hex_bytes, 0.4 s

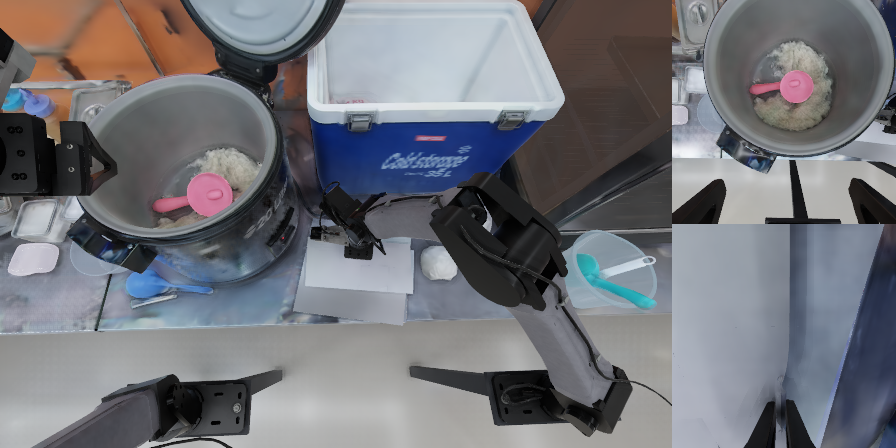R 68 741 272, 4 98 22, 8 -22 97, 9. L -298 290 192, -2 89 45, 100 0 4, 92. Camera 782, 1 92 40, 100 -2 0

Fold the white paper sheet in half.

8018008037F9804804FFF800800800800800800000
